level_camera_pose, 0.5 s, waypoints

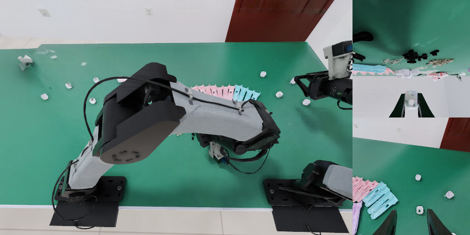R 409 375 383, -25 45 86, 96 1 27, 42. L 69 460 263, -38 66 65, -87 -2 -48, 18. Camera 522, -2 85 53, 100 2 0
R602594346475545586596501527042 L517615316462566565413498452018

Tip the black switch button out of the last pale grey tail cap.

R602594346475545586596501527043 L517615317462563567413499451015
